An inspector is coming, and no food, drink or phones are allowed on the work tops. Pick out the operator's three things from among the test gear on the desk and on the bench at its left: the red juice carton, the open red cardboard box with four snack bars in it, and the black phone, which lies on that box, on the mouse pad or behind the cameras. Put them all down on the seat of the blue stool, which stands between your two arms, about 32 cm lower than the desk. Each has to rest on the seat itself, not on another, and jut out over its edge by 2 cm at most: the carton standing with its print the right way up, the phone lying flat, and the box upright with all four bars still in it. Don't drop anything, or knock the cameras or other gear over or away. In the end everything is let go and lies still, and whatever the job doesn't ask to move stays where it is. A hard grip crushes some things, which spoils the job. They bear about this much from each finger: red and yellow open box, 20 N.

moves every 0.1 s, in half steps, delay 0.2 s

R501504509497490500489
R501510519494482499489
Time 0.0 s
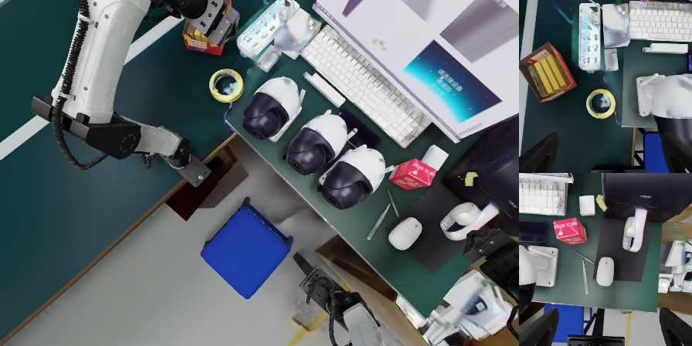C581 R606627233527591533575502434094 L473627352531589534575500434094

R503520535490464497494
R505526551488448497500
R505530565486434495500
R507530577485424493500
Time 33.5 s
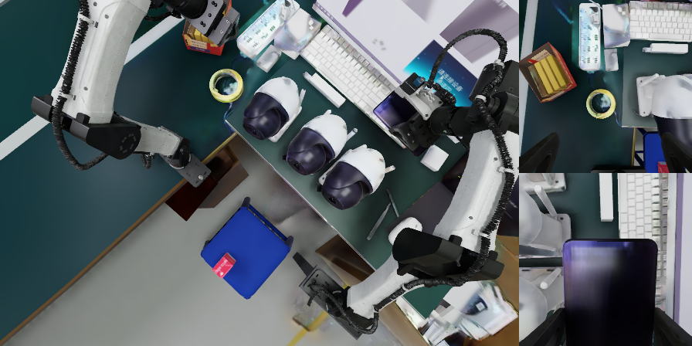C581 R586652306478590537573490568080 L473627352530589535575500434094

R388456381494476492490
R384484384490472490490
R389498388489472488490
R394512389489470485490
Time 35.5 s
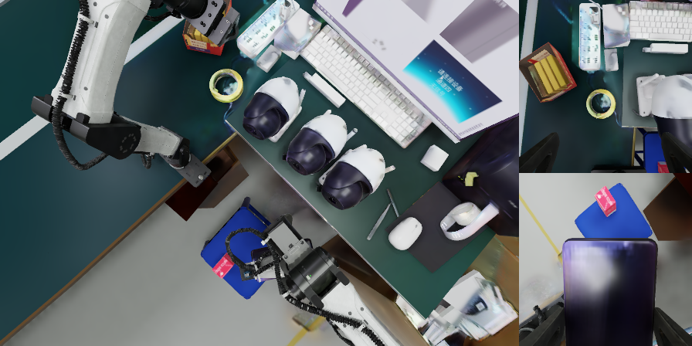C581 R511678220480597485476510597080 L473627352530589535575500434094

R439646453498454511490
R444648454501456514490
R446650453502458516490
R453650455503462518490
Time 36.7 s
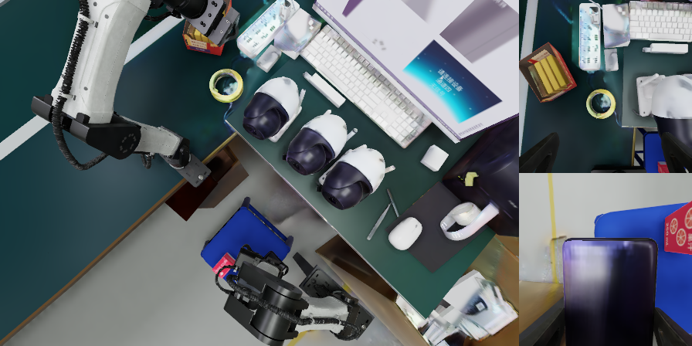C581 R499749196489595469431515571080 L473627352530589535575500434094

R470606500509492519490
R488582497506494515490
R500568493504494509490
R510546490502496503490
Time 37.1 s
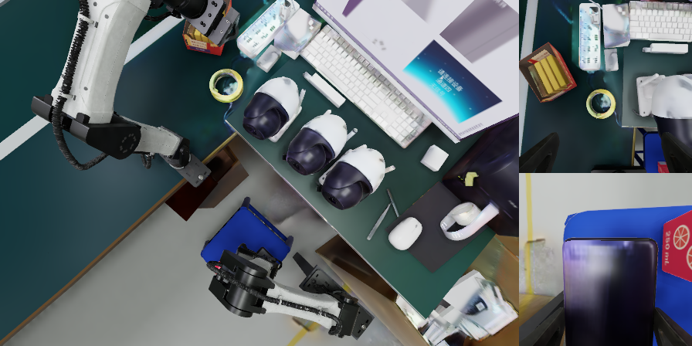C581 R492768197479594473428504569080 L473627352530589535575500434094

R515530489
R516520488
R521520487
R524520485499496496490
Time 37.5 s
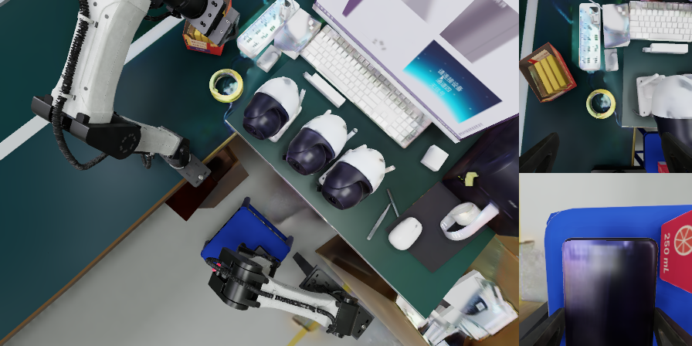C581 R490772198475593474428500569080 L473627352530589535575500434094

R524520485499496496490
R522518486499496496490
R516512491
R506504498
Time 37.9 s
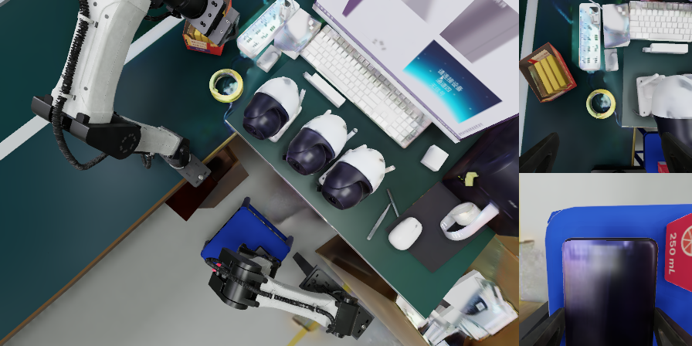C581 R492774197476594474427500568080 L473627352530589535575500434094

hold
hold
hold
hold
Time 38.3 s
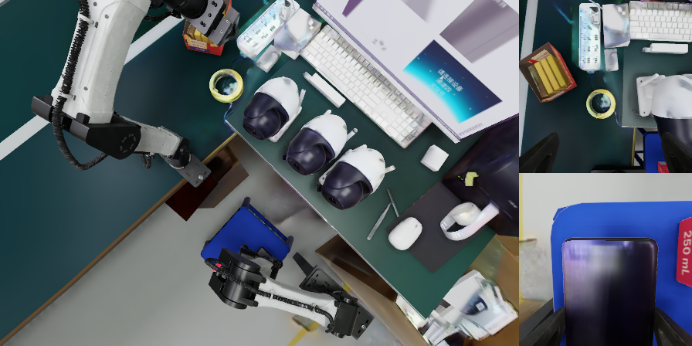C581 R493775196477594474426501568080 L473627352530589535575500434094

hold
R503506500
R503512500
R503516500
R501518502
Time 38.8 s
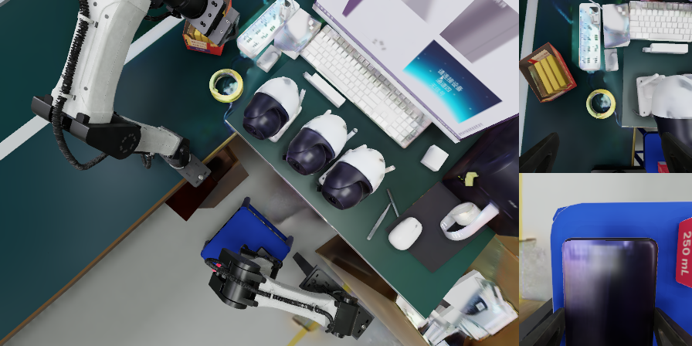C581 R493775196477594474426501567080 L473627352530589535575500434094

R498518501
R497516502
R497516502
R498516501
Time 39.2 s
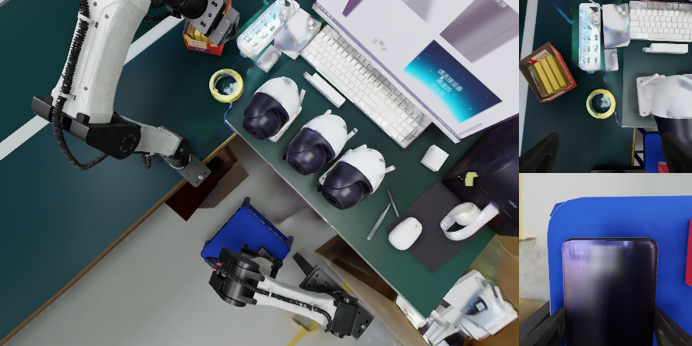C581 R493778196477594474426501567080 L473627352530589535575500434094

R498514501
R500514500
R498516501
R500500500
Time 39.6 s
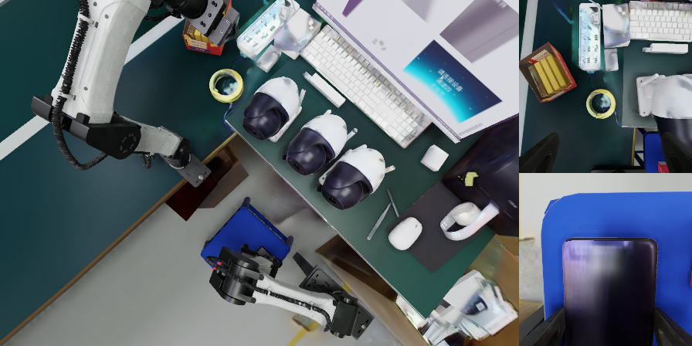C581 R493780196477594474426501567080 L473627352530589535575500434094

R500500500
hold
R494502502
R496502501501500502514
R496500501500500500514
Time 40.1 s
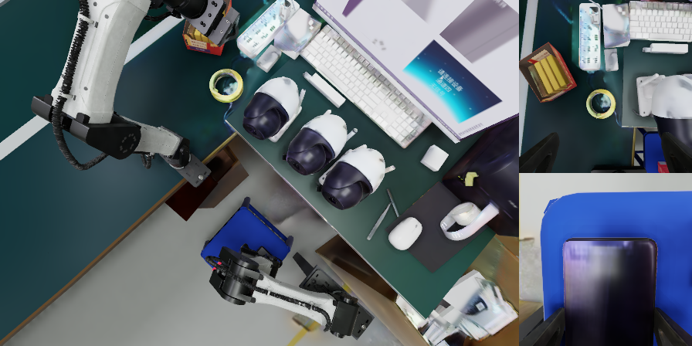C581 R493780196477594474426501567080 L473627352530589535575500434094

R496500501500500500511
hold
hold
hold
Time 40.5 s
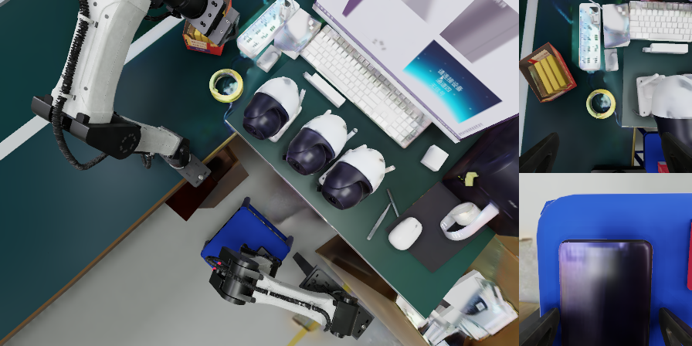C581 R492780196476594474426500567093 L473627352530589535575500434094

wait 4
R501480502 L499512516500496500492
R501460502 L498526531498492501492
R503418500495510494500 L497552564498482501495
R498382504492518486500 L496574592498476504500
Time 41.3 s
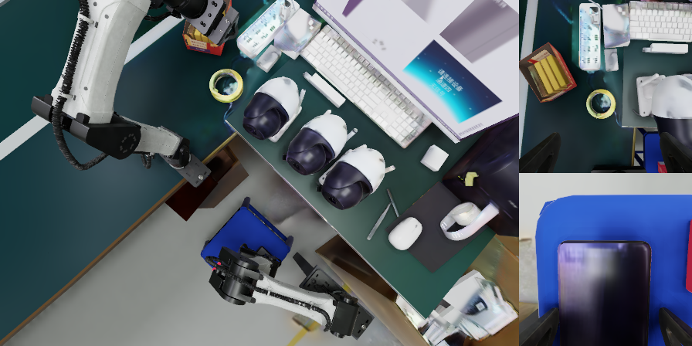C581 R492780196476594474426500567093 L473627353530589535575500434089

R499354513485534476500 L496592617500470503500
R510346517480546465500 L495596632503466500500
R539346519475556456500 L494598638506462498500
R565350522471560447500 L492596642510462497500
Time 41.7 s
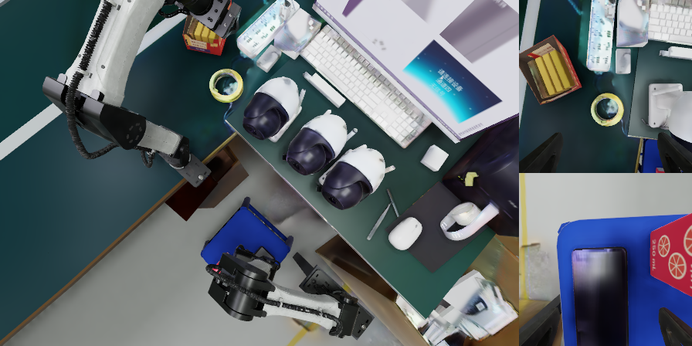C581 R489761198476594474431503572093 L472640363524591533581499442087

R585354522469564444500 L492600639510462497500
R596356519466564443500 L490604636510462497500
R600356519468564446500 L493602619510464497500
R603356516468564449500 L491600603510466497500
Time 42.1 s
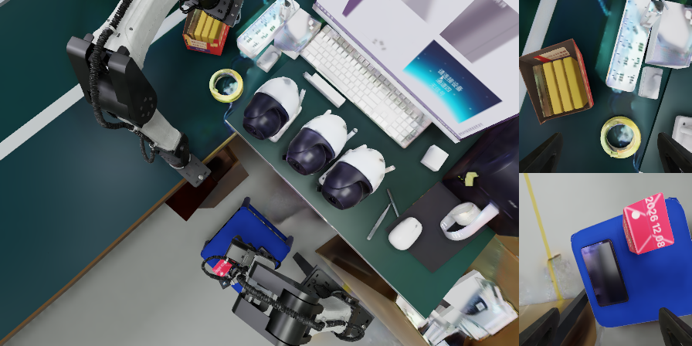C581 R491737205481594472454517587093 L471657382518592536590500457087

R603354516470566452500 L493590575509470499500
R605352518473568456500 L492580557509474499500
R613356512475572459500 L493564538507480500500
R620360509477574462500 L493552528507484500500
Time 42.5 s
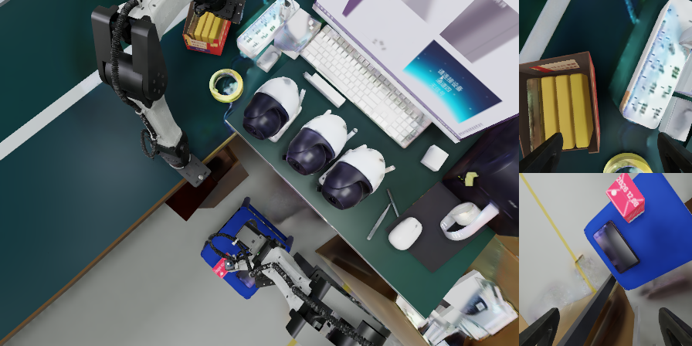C581 R501715212486594468488531594093 L471673394513591539595500469087

R629368500481576464500 L493534520506488501500
R632374498487578465500 L493522515504490499500
R632384491491578467500 L494514512503492500500
R628394486493578470500 L493516508501494502500
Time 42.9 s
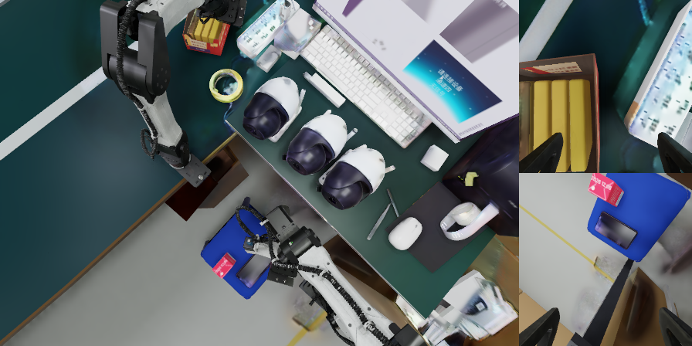C581 R515694218482593469528535589093 L470679397511590542597500475087

R624408479496578471500 L492516503
R618418476498576474500 L492516503
R611428476500576476500 L494516502
R607436477502574476500 L494512502
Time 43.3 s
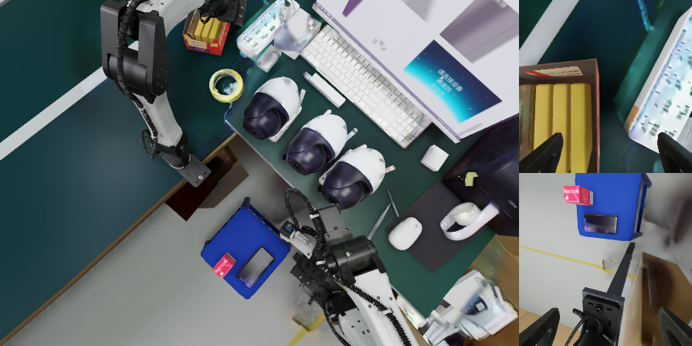C581 R532678221478596481565529571093 L470679397511590543597500476087

R602446477502574476500 L496506501
R598454478505574476500
R597464481505574476500
R594472483508574477500
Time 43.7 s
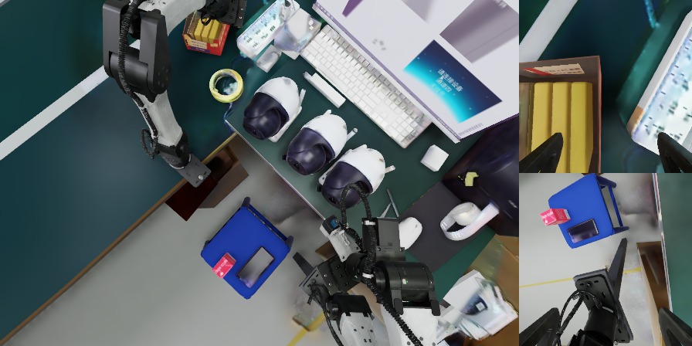C581 R547669221481598495589520540093 L470681398509590543597501477087

R595478488508574477500
R596482489511574477500
R598486495512576476500
R603488502517576473500
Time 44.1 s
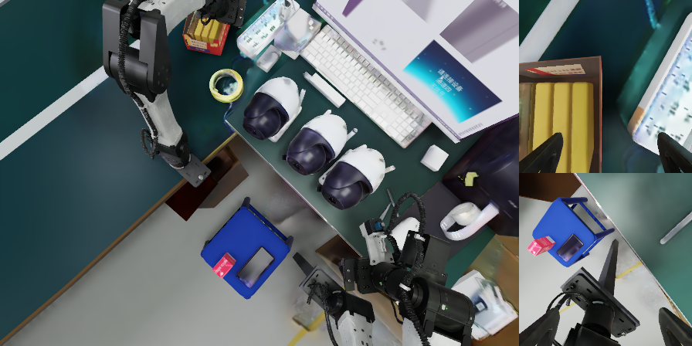C581 R560666219488599506599511503093 L470681398509590543597501478087

R606492507519576471500
R609494507520576470500
R602498505520570473500
R594502503518564474500
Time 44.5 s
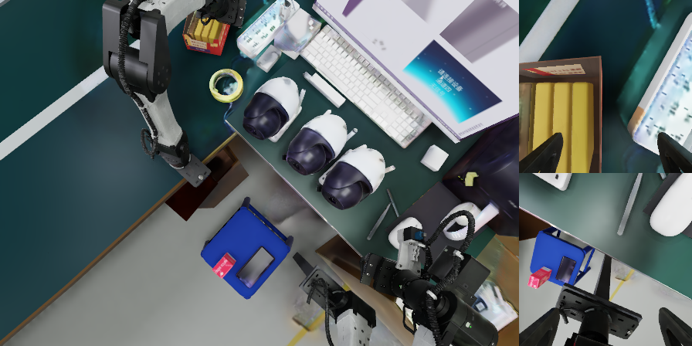C581 R573665218499599513594505465093 L470681398509590543597501478087

R576500502515552479500
R563498501513542481500
R547496500508528484500
R536498499505520486500
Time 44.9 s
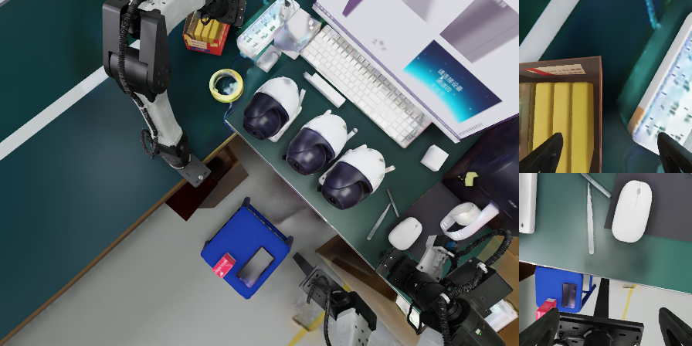C581 R583666219510598519581503441093 L470681398509590543597501478087

R528496497503514488500
R524496495502512489500
R521498495500510490500
R521498495499510488500
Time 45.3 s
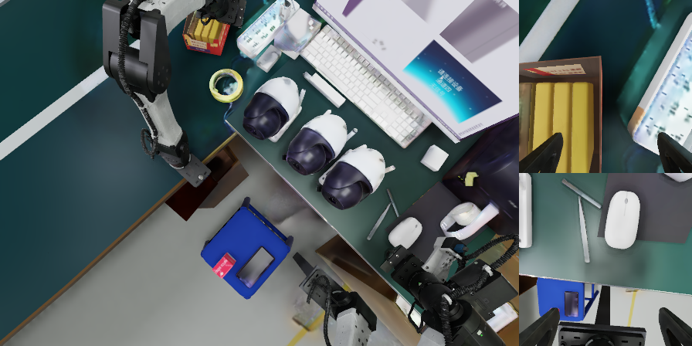C581 R585666220513597521577503436093 L470681398509590543597501478087

R518498494500508490500
R512498496500506493500
R508496497
R503498500
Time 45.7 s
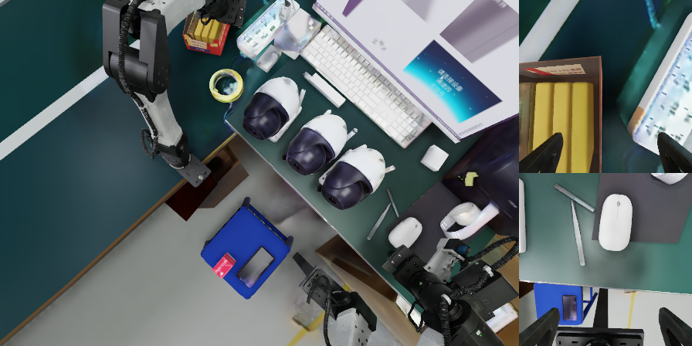C581 R587666219517596520575501434093 L470681398509590543597501478087

hold
hold
hold
hold
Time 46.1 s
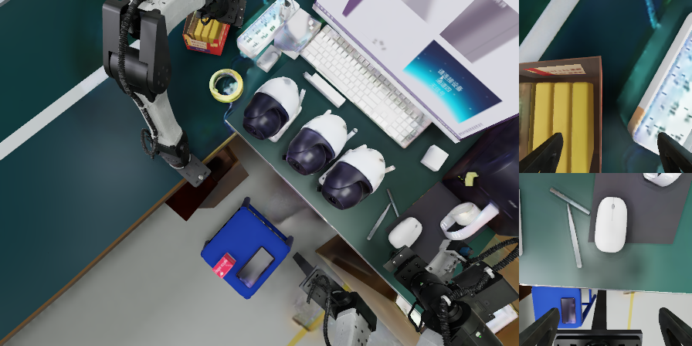C581 R588666219519596520574499432093 L470681398509590543597501478087

L494504502497500500460
L488510504496500501460
L491510504496500501460
L498510501496502501470
L504506499497504500479
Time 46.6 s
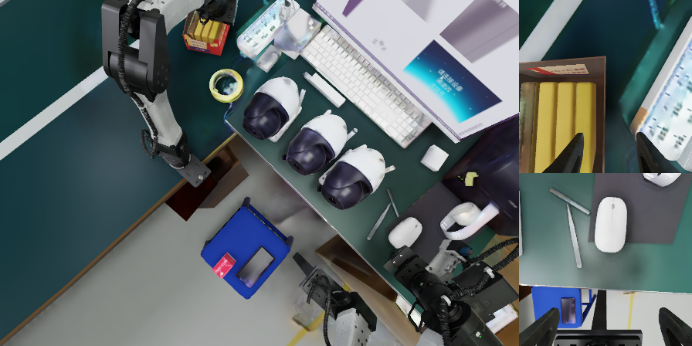C581 R588666219519596520574499432093 L468681398508590543598501479044

L507502500497504500493
L507502500
L506500498
L504500499
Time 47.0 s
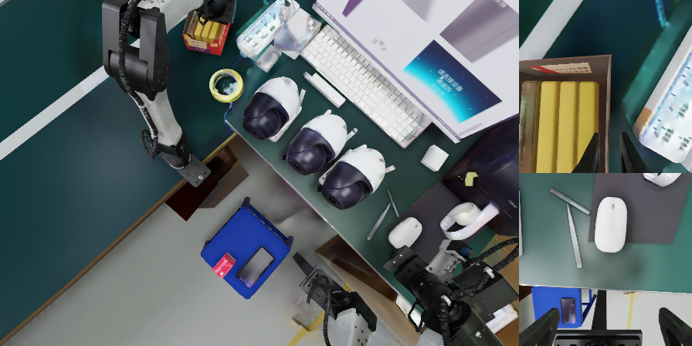C581 R588666219519596520574499432093 L467682398508590542598501479019

L506496501
L504496502
L505494504
L504494502
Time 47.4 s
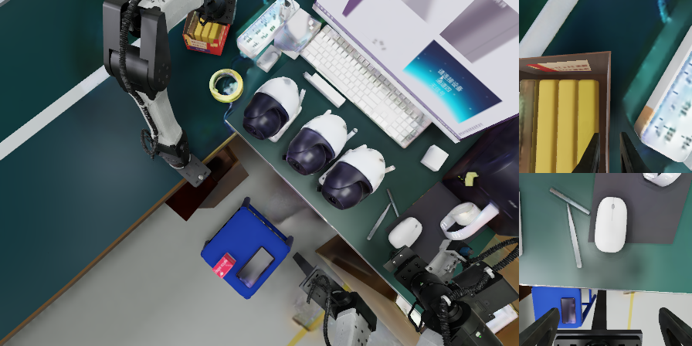C581 R588666219519596520574499432093 L467683398508591541598501479019

L504496502
hold
hold
L501504502
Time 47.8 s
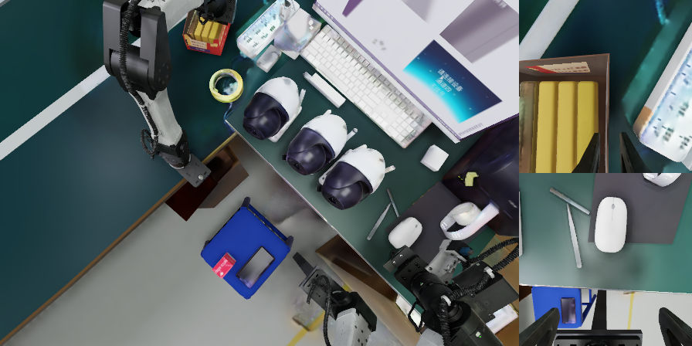C581 R588666219519596520574499432093 L468682398508591541598501478019

L498512501498500501500
L498514501
L500518500496500501500
L501518502
L501516502497500502500
L501516502
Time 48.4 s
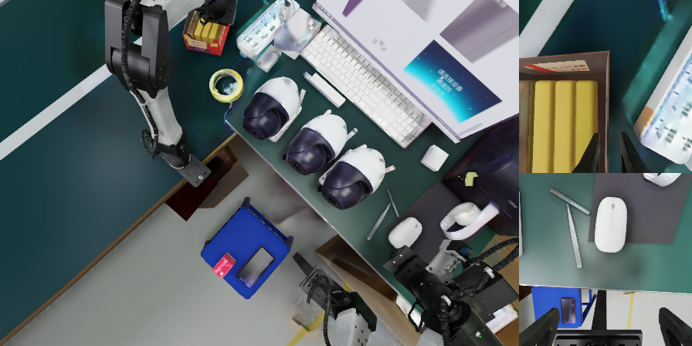C581 R588666219519596520574499432093 L468684398508592539598501478019

L500516503497500502500
L498514504
L498516504497498502500
L498518501
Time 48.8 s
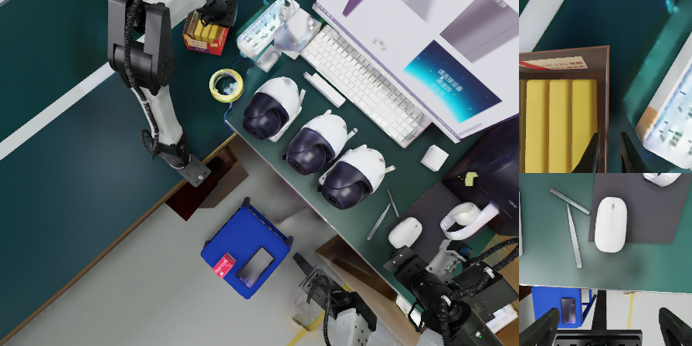C581 R588666219519596520574499432093 L468687398507593537598501478019

L498514501
L498516501497498502500
L498518501
L498520501497498502500
